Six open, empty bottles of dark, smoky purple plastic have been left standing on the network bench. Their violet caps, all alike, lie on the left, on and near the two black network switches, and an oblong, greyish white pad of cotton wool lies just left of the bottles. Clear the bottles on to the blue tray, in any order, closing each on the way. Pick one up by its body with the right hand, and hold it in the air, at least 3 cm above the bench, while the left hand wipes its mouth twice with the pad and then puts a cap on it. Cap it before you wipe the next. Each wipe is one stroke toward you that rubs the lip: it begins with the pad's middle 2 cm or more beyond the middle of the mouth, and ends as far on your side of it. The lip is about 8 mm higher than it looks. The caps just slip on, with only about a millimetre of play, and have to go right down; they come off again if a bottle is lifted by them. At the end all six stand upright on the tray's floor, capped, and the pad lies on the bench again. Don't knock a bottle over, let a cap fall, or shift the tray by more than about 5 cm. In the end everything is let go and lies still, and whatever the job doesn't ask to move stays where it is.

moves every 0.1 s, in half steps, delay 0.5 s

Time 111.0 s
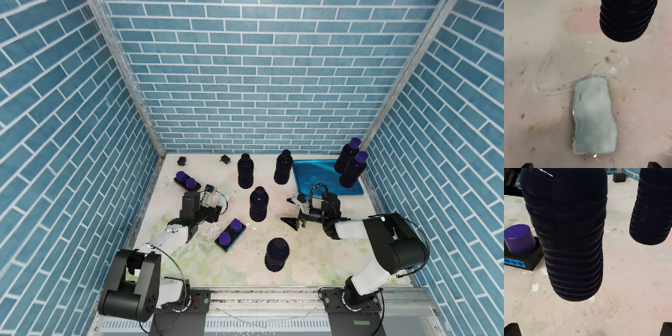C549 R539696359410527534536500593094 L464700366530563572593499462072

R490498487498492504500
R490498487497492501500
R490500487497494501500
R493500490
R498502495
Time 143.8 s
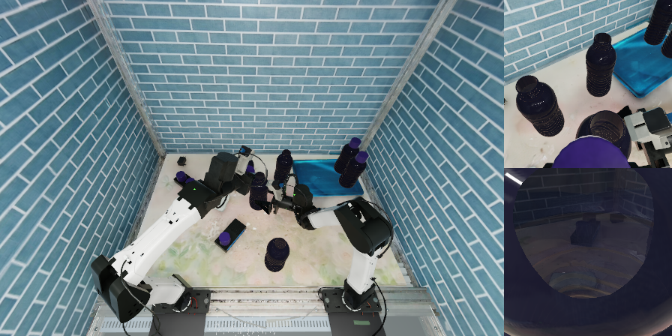C549 R512687371409513539539501592074 L503641364546550573585499447046

L515514506
L527526514
L535534520
L533532524
L524520519
L520510515
L512506512
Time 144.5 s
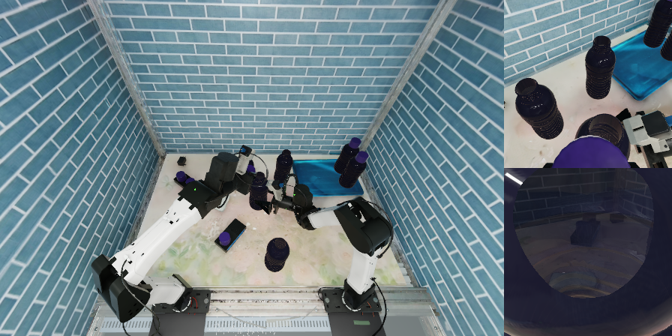C549 R512687371409513539539501592074 L504641365547549573585499447046

L511506509
L509506510
L509506509
L509506510
L509506510
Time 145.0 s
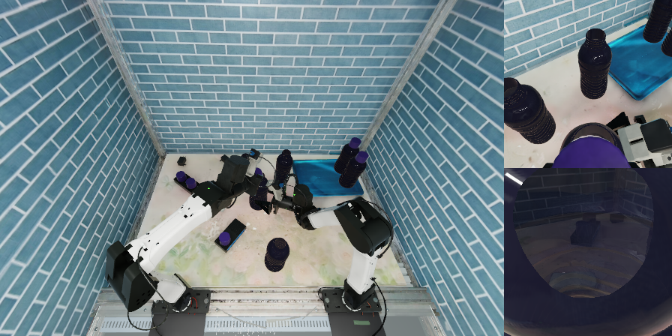C549 R512687371409513539539501592074 L510648368547551572584499446046

L509506510
L509506510
L509508510
R497498497 L507508510
R495496496 L507508510492502508490
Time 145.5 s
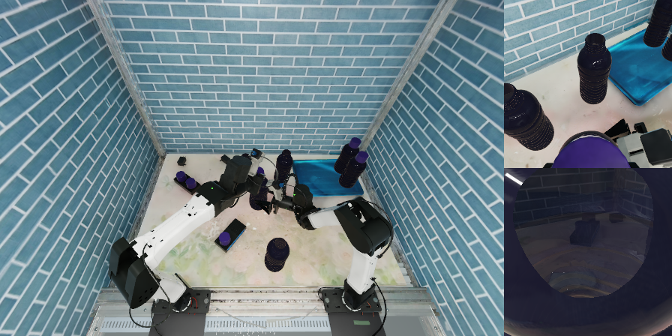C549 R512687371409513539539501592074 L512649370547549574585499447046

R493496495 L507506510487502510490
R494494493504496502490 L503508508482502512490
R494496493 L498510499479502513490
R494496493 L499510497479502513490
R494498493 L500510496476502514490
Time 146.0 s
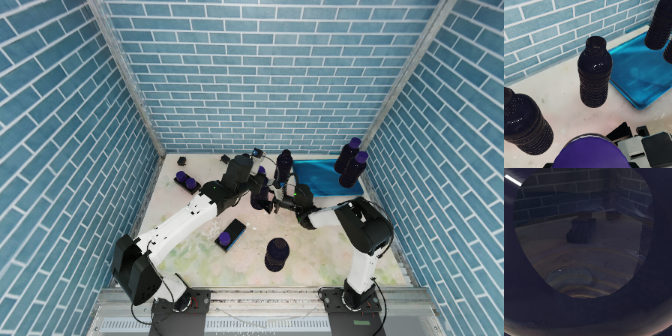C549 R513688372410514540541502591074 L513650372547548574585499447046

R494498493 L497512497476502514490
R494498493 L497512497477502512490
R494498493 L496514494478502510490
R494500493 L495514491478502510490
R496500494 L493516490481502509490
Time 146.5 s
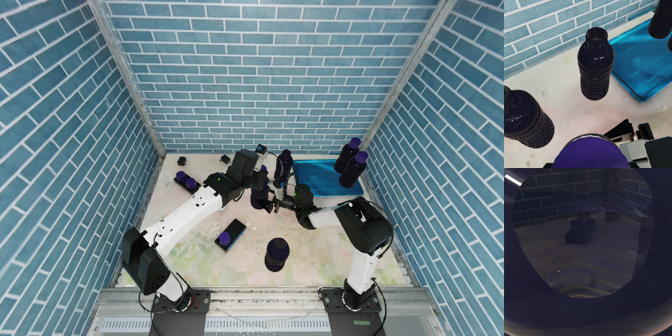C549 R513688373410514541541502591074 L514650373543557570585501447046

R495500496 L493516490481502509490
L493520490484502506490
L495522491488502503490
L497526492490502502490
L498530495491502500490
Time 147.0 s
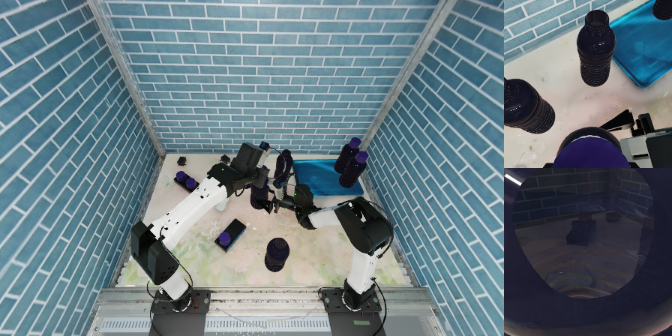C549 R513687372409513540541502591074 L514650373539566564585501447046

L498532495491502500490
R503500503 L500528496494502499490
R505502504 L500516500
R505502504 L500510500
R505502504 L500506500
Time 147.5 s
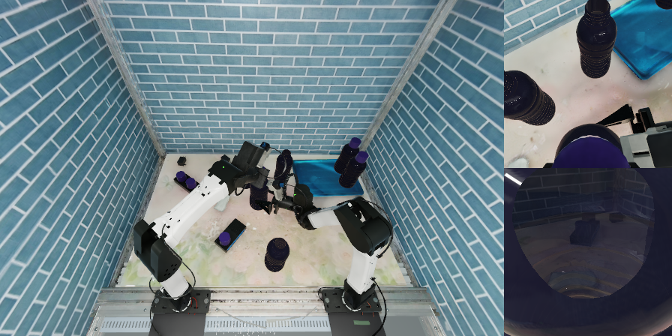C549 R512687371409513539539501592074 L514652372537570561585501447046

R505502504 L500504500
R503502503 L499504497
R503502503 L499504497
R503502503 L499504497
L499502497
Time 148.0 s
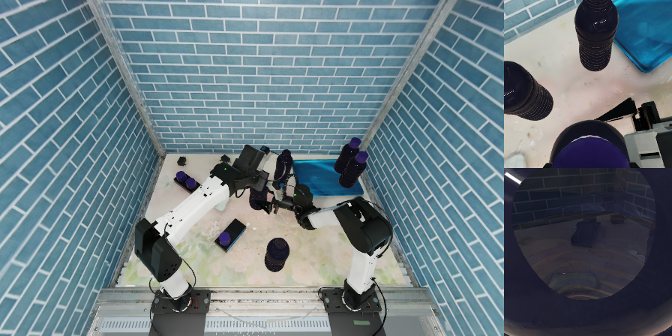C549 R512687371408512538539500592074 L513656372536572560585501447046

L500502496
L500500496
L500500496
hold
hold
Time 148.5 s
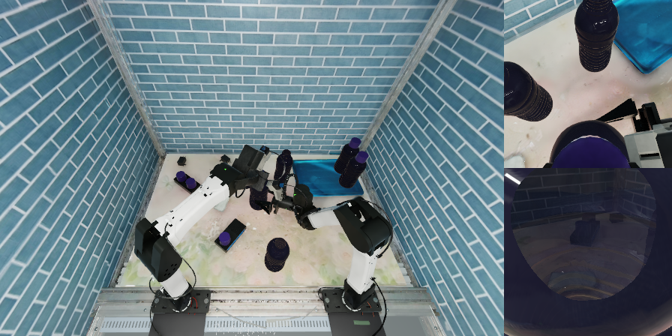C549 R512688371409513539539501592074 L514656372537572559585501447046

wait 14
L498498499499500502514
L498494499499500502513
L493480495499500502512
L493460495
R502506501 L495442496506498496500
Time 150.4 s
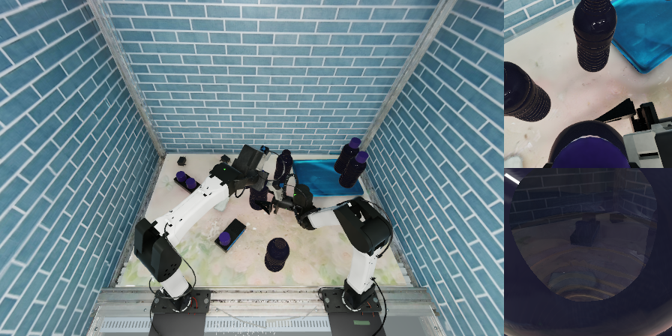C549 R512687371409513539539501592074 L514656372538571559584500447046

R500506500 L495432496509498495500
R519504506496508498490 L490440489508498497515
R537504514496516498490 L482448481508498497515
R564504524496528498490 L472456474509498495508
R584500533498538499490 L465464469509496495500
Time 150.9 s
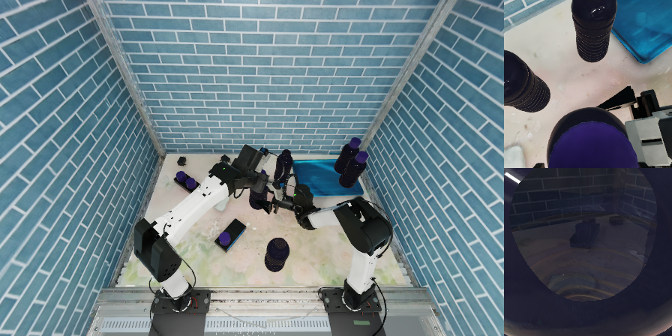C549 R512687372409512539539500592074 L512657370536575556584500446058

R593492537500544500490 L457490474508496497500
R594486540502544501490 L455510482508496497500
R594486540502546501490 L458526497508496497500
R596486540502546501490 L463522510511496494500
R597490539502546501490 L470516517514496493500
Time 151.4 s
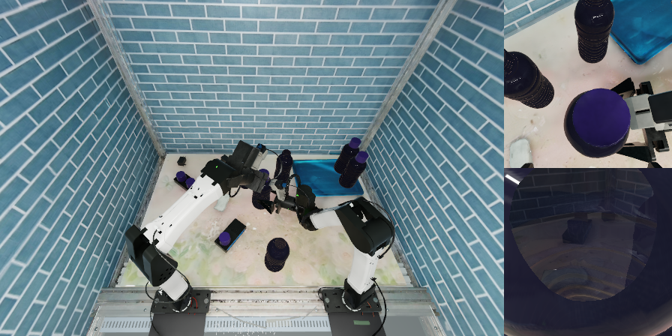C549 R517688373412514545545501589074 L509649366537573557584499446072

R597490539501546503490 L475514522517498492500
R597490539501546503490 L476514524518498493500
R597490539501548503490 L477516527518498493500
R595488542504548502490 L478516530518498493500
R594490544504548502490 L478516530518498493500
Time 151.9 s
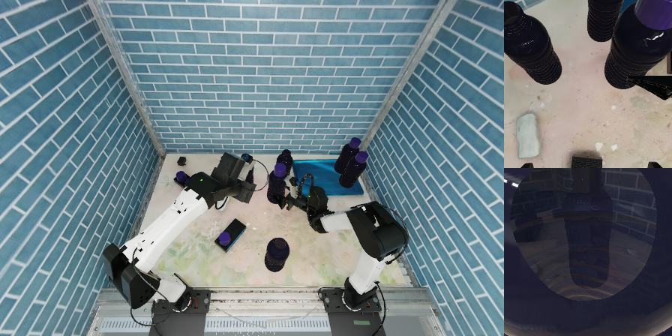C549 R534687381426515566567500574074 L498656359535575556586499449072

R594490548504548502490 L477518531518498493500
R593490552504548502490 L479518532518498493500
R590488559504548502490 L479516532518498493500
R586490567504548502490 L479516532520498494500
R585500570499550502490 L479516532520498494500
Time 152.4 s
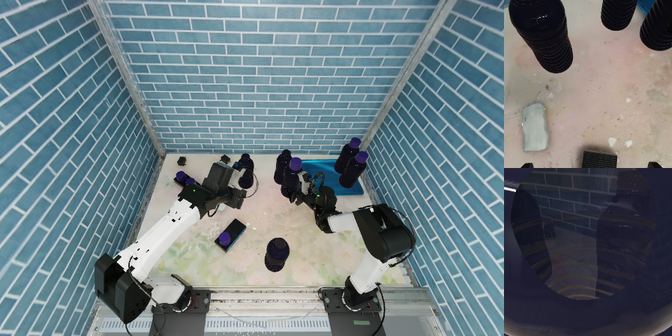C549 R551687389447515583584500554074 L490665359533574558588498452072

R586510569497550501490 L479516532520498494500
R585514570496550500490 L479516532520498494500
R585518570495550502490 L477516531520498494500
R583520570495550502490 L477516531521498496500
R584522568495550502490 L476516533521498496500
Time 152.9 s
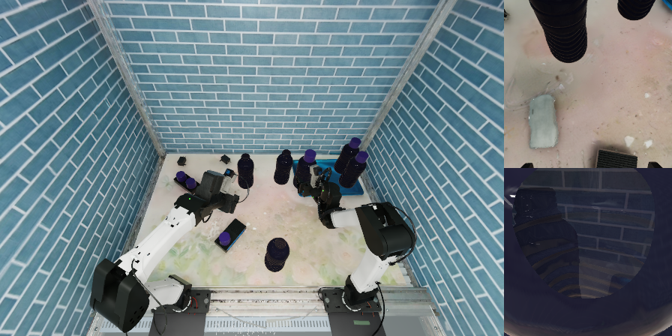C549 R566684399471512595596499529074 L483675360532573560589498455072

R585524564496550500490 L476516533521498496500
R586526562494550499490 L475516533522498494500
R587528560493550501490 L475516533521498496500
R588528559493548501490 L475516531521500496500
R586536553493546501490 L477516531521500496500
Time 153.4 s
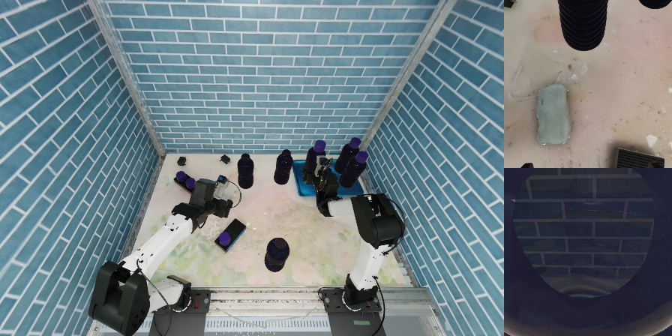C549 R579684413498511599600499502074 L477685361531572562591497458072

R581544545493542501490 L479516532519500497500
R566544529493534501490 L486510531519500497500
R549552517493526501490 L489508530518500499500
R537550510494518499490 L488506527516500498500
R529548509496514500490 L487506525515500500500
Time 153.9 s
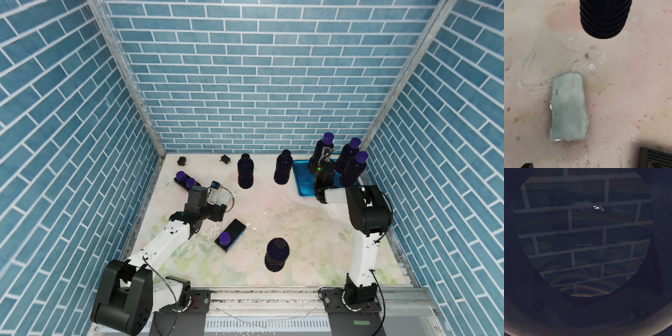C549 R592685427524510596597500476074 L470694362530569566592497462072

R526544505497512501490 L489506526513500499500
R523530503500512500490 L494502524513502499500
R518520504502510501490 L497496523513502501500
R516514503504508502490 L500490520513502501500
R514516502504508502490 L500490520511502500500
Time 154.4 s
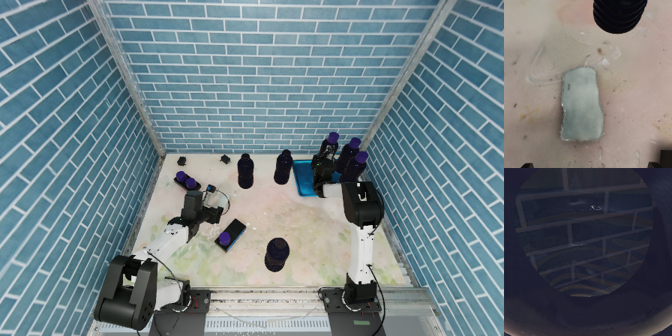C549 R601691433538513591592499461074 L466699363529567568593497463072

R514520502504508502490 L501492518511502500500
R514524502504506502490 L501492518510502502500
R513518501504506502490 L501494513508502501500
R513510501504506500490 L500494511
R513504501504506500490 L499496506
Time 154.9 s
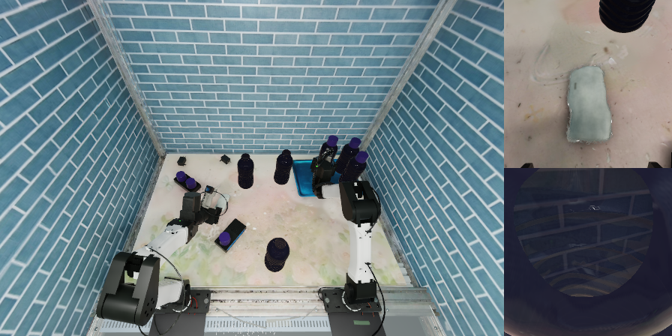C549 R602697434541515590591497459074 L464701364529566570593497464072

R513504501504506502490
R513506499502506501490
R513506499502506501490
R511506500
R507504499
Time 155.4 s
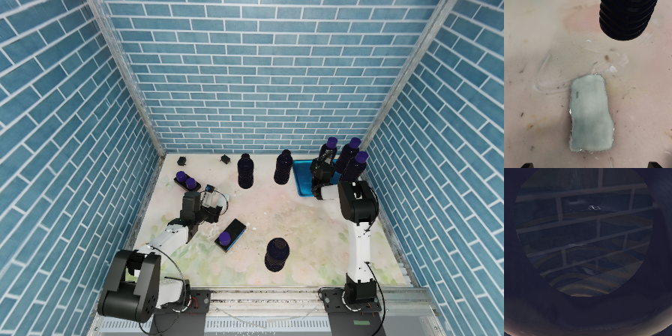C549 R603699434541514590591498459074 L464700366530563572593499463072

R504502500
hold
hold
hold
hold
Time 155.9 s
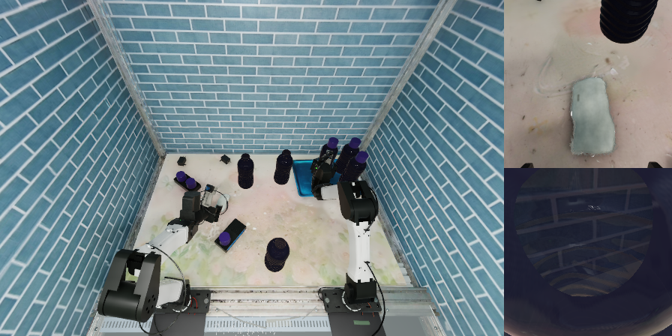C549 R604700434543513589590498457074 L464699366530562572593499462072

hold
R500500500498500499522
R500500500500500500522
R491494485498500499519
R484488471
R475478452493500501500
R471460437489500504500
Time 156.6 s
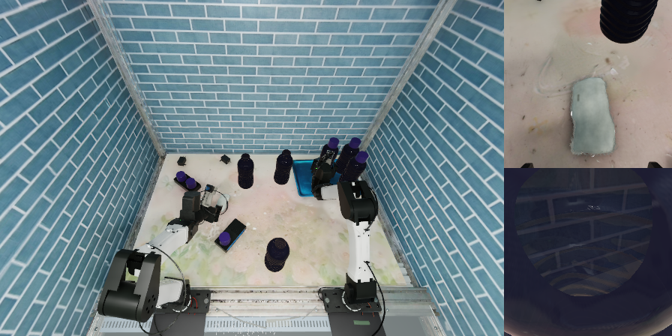C549 R604700434543513589590499456074 L464699366530562572593499462072

R457424429488498508500
R451406423486498511500
R450414415477496512500
R451436408471496511500
R446478410468490508500
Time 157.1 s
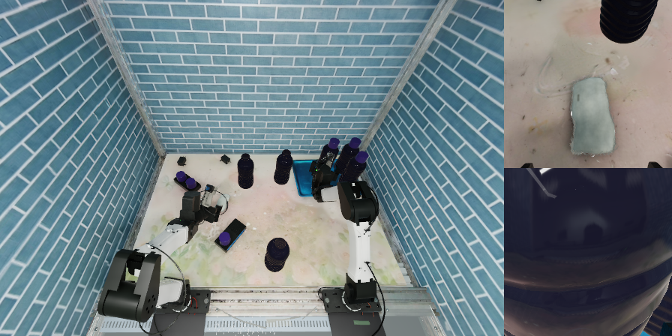C549 R604702430545516588589497455094 L464699366530562572593499462072

R438510413470482504500
R429542423472474499500
R423550431477468497500
R418542439486462496500
R412530446495460498500
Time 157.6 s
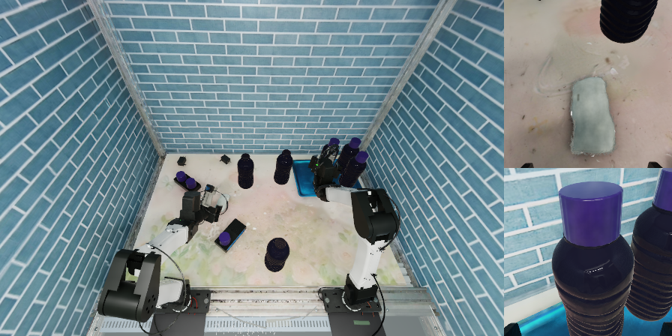C549 R595680418541521589590503457094 L464700366530562572593499462072

R410518451501458498500
R408510457505456498500
R407508459507454499500
R406506460510454498500
R432496472509466500500
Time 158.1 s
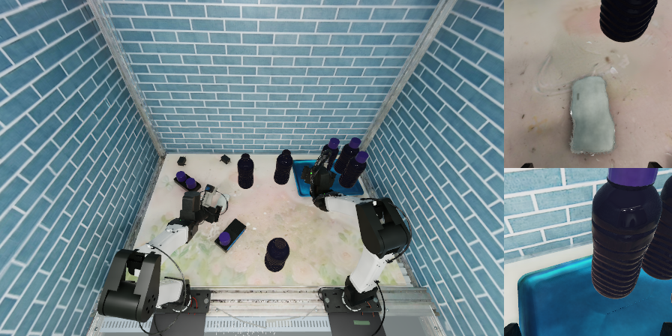C549 R583686406528532590596499471094 L464700366530563572593499462072

R435500473507468499500
R440506473505470498500
R439518469503470497500
R451522472500476496500
R459524475498478495500
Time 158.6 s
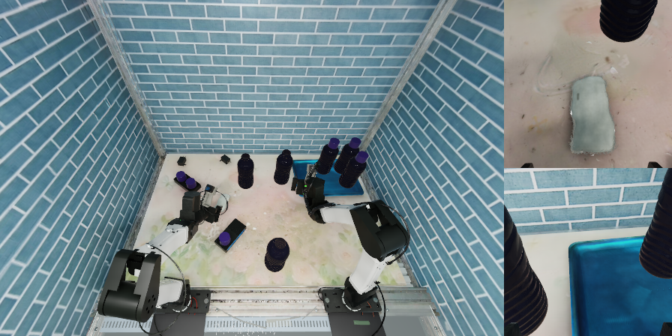C549 R567692399505532595600500494094 L464700366530563572593499462072

R463524475498480495500
R463526475498480495500
R466528474496480494500
R469528475496482494500
R469524475498484495500
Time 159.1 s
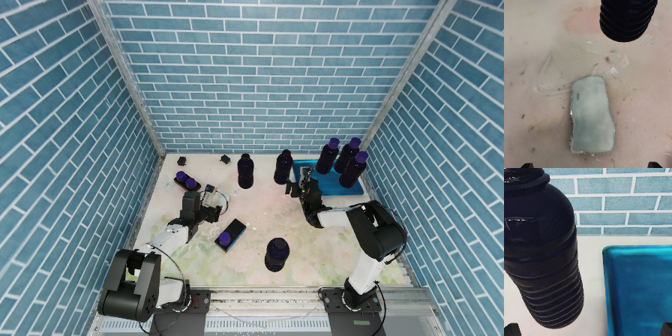C549 R558691397492527596600501508094 L464700366530563572593499462072

R469526475498484495500
R470526474496484494500
R477524477496486494500
R483520479496488494500
R487520481496490494500
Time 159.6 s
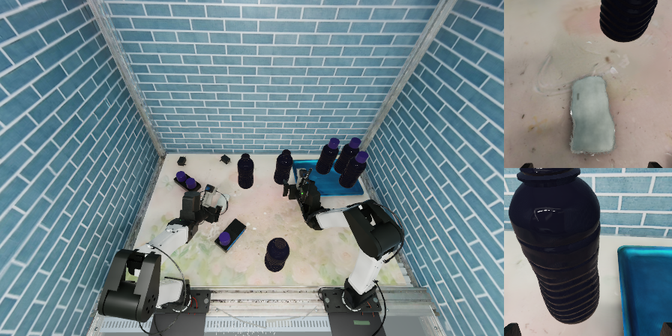C549 R554692396486525596599501514094 L464700366530563572593499462072

R489522480494492493500
R489524480494492493500
R489524480494492493500
R490518483495494496500
R493510490
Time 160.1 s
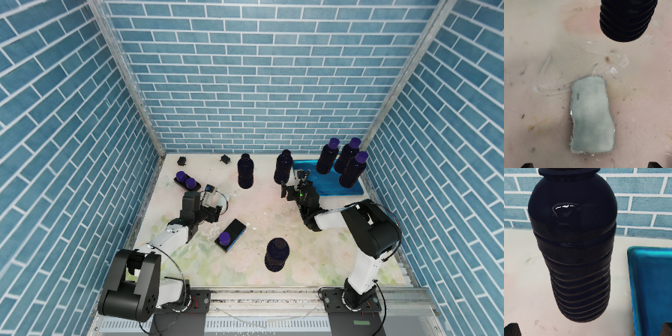C549 R552693395482524595598501518094 L464700366530563572593499462072

R497504497
hold
hold
hold
R497508527506494501500 L509514519500498500500
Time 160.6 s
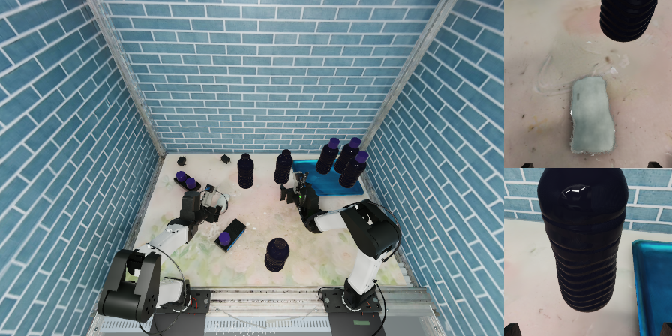C549 R551695393480526594598500521094 L464700366530563572593499462072

R494516554512490503500 L517530540500496500500
R487516579515486505500 L525540557502492501500
R484496589521486507500 L528524569511490500500
R482470571523488508500 L521488571521490498500
R480464559523490508500 L514474572523490497500
R482470551519492506500 L510472566523492497500
R487478553515494506500 L513482560520494500500
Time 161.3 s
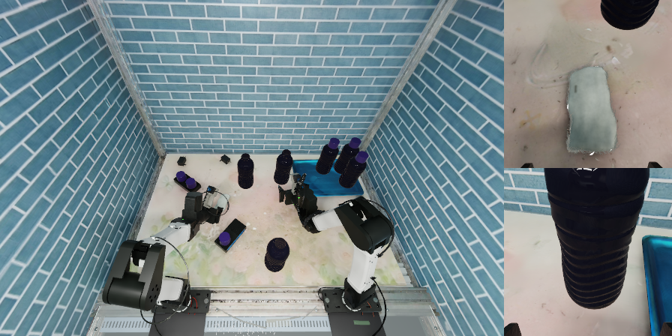C549 R549701395476528593597499525094 L465707366529568568593497463072

R496482540511496505500 L512480547518496499500
R498480534509498504500 L511480544516498498500
R497480531509498504500 L510476542516498498500
R496482533509498504500 L510480542515498500500
R499484532507500503500 L509482539513498499500
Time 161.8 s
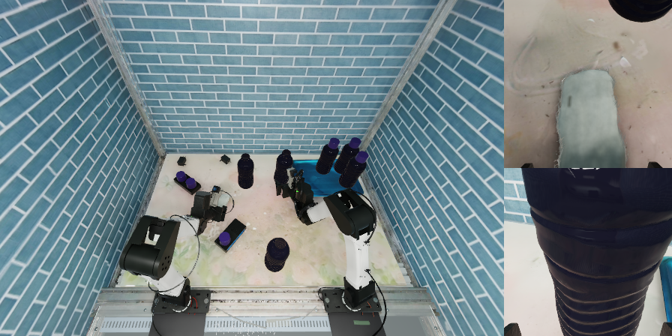C549 R545703407469519593595499532094 L468715373526568568594497466072

R501486531505500502500 L510484537513498499500
R501484533505500502500 L510484537513498499500
R500486530 L509484535513498499500
R502490525 L510480533513498499500
R503494517 L508480527511498500500
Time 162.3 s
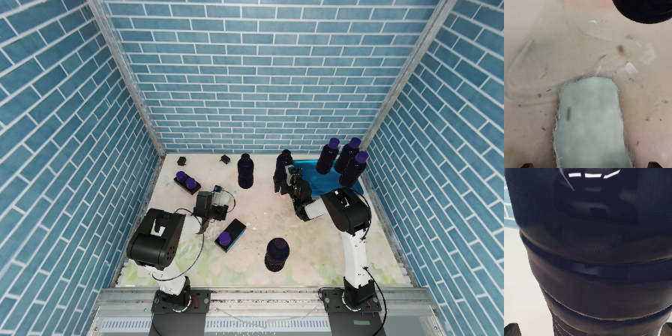C549 R543703411467517593594500534094 L469717375526567569594498467072

R504496515 L507480525511498500500
R507498514 L507480523509498500500
R507496514 L507480523509498500500
R505496513 L506480522509498500500
R504496511 L504482519508500501500
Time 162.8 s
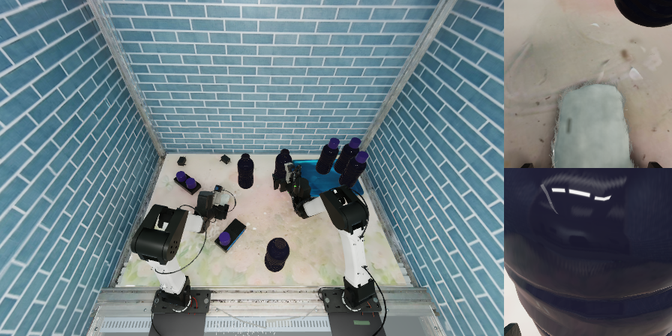C549 R543701415466514593594500534094 L469719377526566571594498467072

R502498505 L502486514506500501500
R501502503 L500492509
R504504502 L501496503
hold
hold
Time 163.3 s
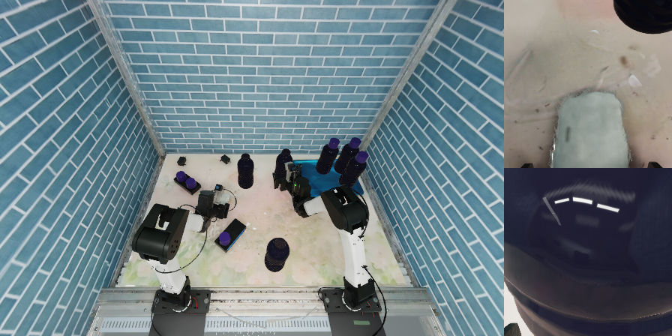C549 R543701416466514593594500534094 L470718379526565572595498468072

hold
hold
hold
R498496499502500501460 L500500500502500501460
R498496499502500501460 L500500500502500501460
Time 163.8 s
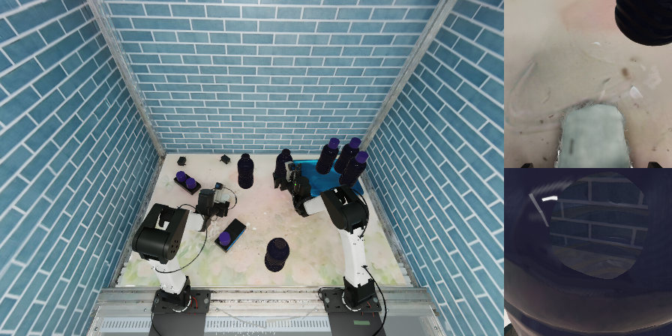C549 R543701416466514593594500534094 L470716380526563573595499468072

R498498499502500501460 L500500500500500500460
R498498499502500501460 L500500500500500500466
R498496499502500501460 L500502500500500500467
R498498499502500501460 L500502500500500500467
R496474498 L500486500500500500467
R495452496 L500470500
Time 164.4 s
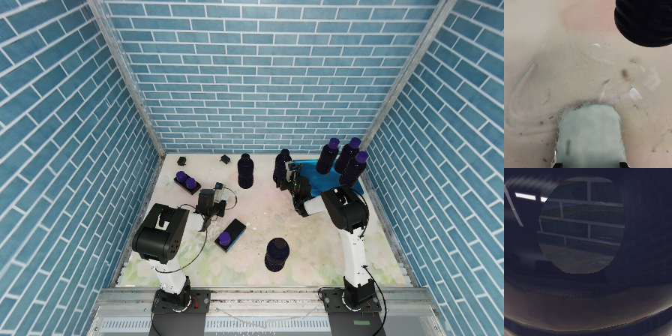C549 R544701417466514593594500534074 L470716381526563573595499468034

R482430481502490501490 L503436499
R471410467502484501490 L504402500
R458410453504476502490 L510386502
R447430442504474502490 L512396499
R448460440500474500490 L509428489491500500490
R451482439496474498490 L510442483488500503490
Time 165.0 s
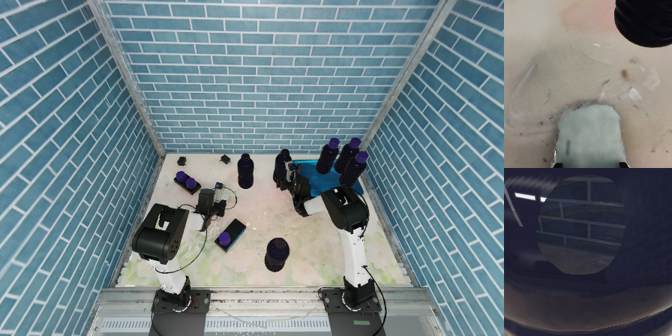C549 R544701416466515593594500534073 L470715381526563573595499468034

R452480440499472497490 L512438483488498501490
R455470443503474499490 L515430487491498500490
R452464441504472502490 L516418489494498499490
R451466439504472502490 L516416489494498499490
R452468440504474502490 L515422487492498499490
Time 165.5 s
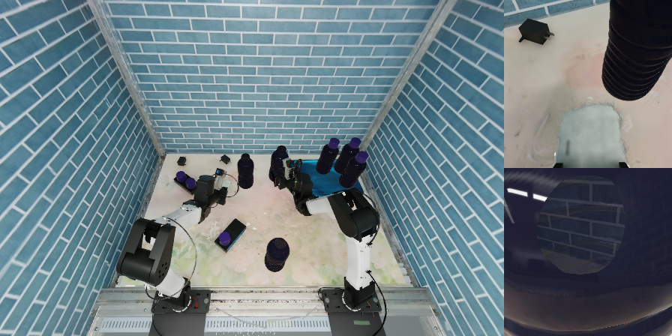C549 R536690410455513588589500545073 L473693384527558577594501466034

R453470438504474502490 L517422486491498500490
R453470438504472502490 L518422484493498501490
R457470439505474502490 L518426484493498501490
R460470443505476502490 L520428485493498501490
R462470444505476502490 L522430486491496500490
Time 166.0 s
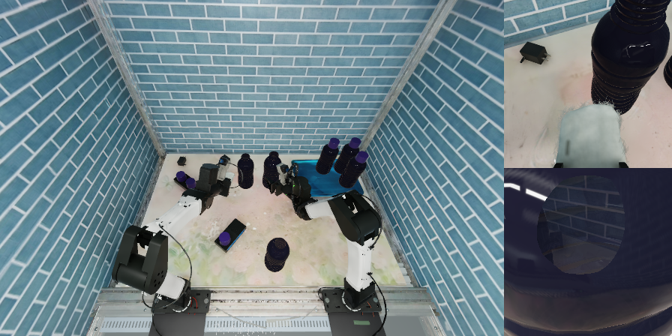C549 R528691401442515580581501559073 L478678386528559576594501465034

R464466447507478503490 L523438488491496500490
R467464450507478503490 L526446490488498501490
R471464452507480505490 L527454488485498504490
R474464456507482505490 L525458487485498504490
R474466456507482505490 L533458484487498505490
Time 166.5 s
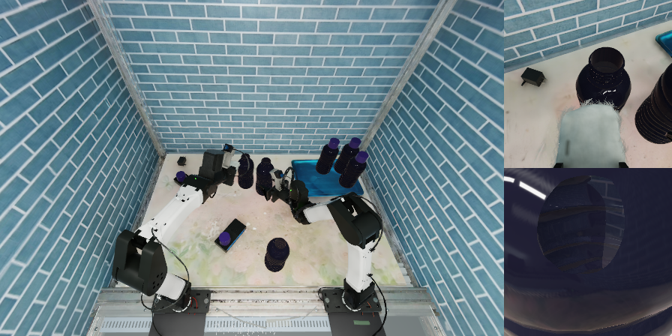C549 R519692392431517570572501570073 L485660386529557576593501464034

R474464456507482505490 L540460483485496504490
R478464462509486504490 L532476486487496505490
R479464462509486504490 L537496486485496504490
R479464462509486504490 L538516484484494506490
R481466463507486505490 L542532488484494506490
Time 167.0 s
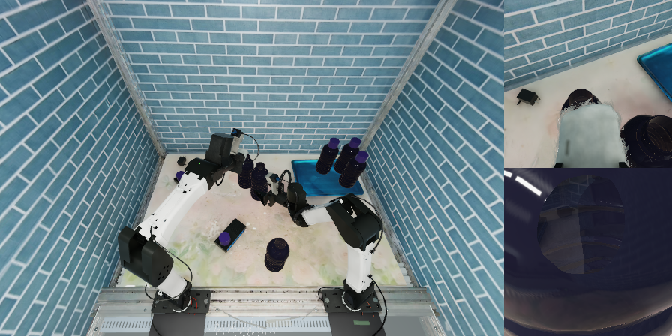C549 R514692385424517562563502577073 L493644387532556576592500462034

R483464464507486505490 L537542490487496505490
R486464468507488505490 L521544492489494504490
R489464471507490505490 L504540495494492504490
R490466474507492505490 L497542497495494502490
R492468474507492505490 L494542499495494502490
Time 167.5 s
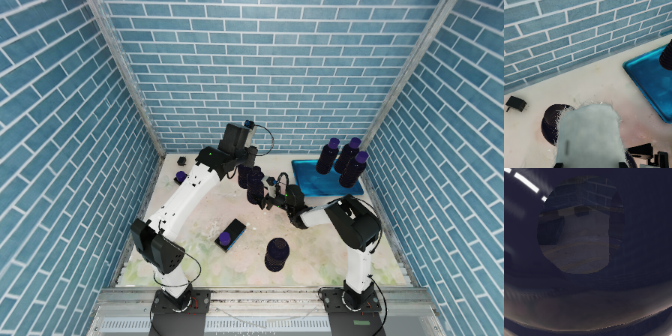C549 R509692381419517556557502582073 L505637387532559574592500460034

R493468477507492503490 L492528499
R496468479507494503490 L492510499
R497468481507496503490 L492510499
R497468483507496505490 L491510496
R498468484507496505490 L491510496
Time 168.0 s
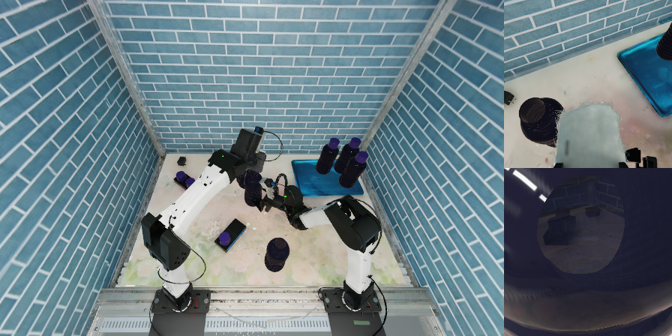C549 R507691378416516552553502585073 L510645386530563571592500461034

R500468485507496505490 L489506495
R499470487505496504490 L490494493503496497490
R497476492505498504490 L488490492503496497490
R495482496 L487492490
R497488497 L485496489
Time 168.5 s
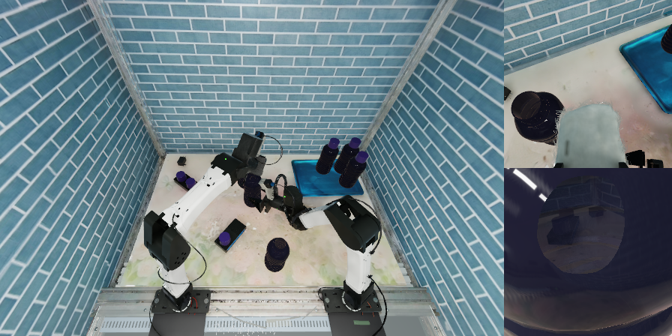C549 R506691377416516551552502585073 L511650386529565570592500461034

R498492499 L487500490
R498492499 L487500490
R500492500 L487500490
R501492503 L491500491
R504494506 L493502495
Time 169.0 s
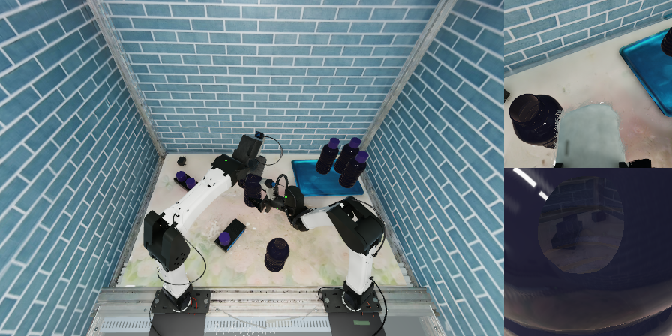C549 R506689375415515551551501586073 L511650387530563572592500461034

R504498506 L495504498
R504500506 L496506498
R504500506 L496508498
R504500506 L496506498
R503500503 L496506498
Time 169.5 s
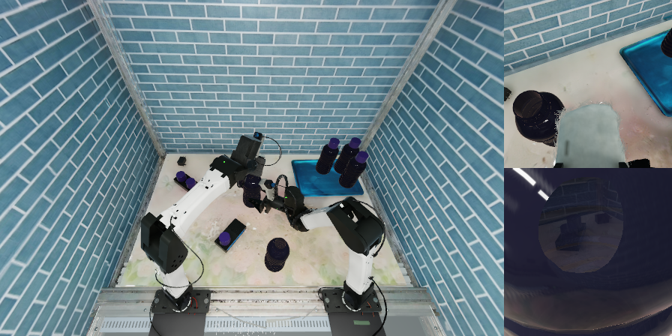C549 R506688374414514549550501587073 L510650386530562572593499462034

L499506497
L498506499
L498506499
L499506497
L499506497
L498504499
L500504500
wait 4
L498504479
L494506460
L488506433
R498496504 L490504415
R501496507 L493504407
R501496507 L494508405
R502496505 L490510408
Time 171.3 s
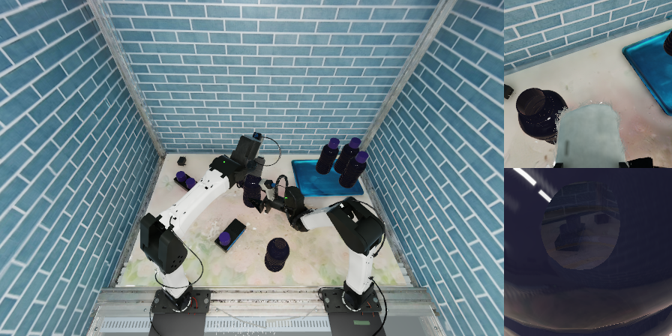C549 R506688374414514549550501587073 L509650385529563572593500463034

R502498505 L485512410
R502500505 L487492435
L490470458
L498444495
R496510494497498497490 L506410522504498495490
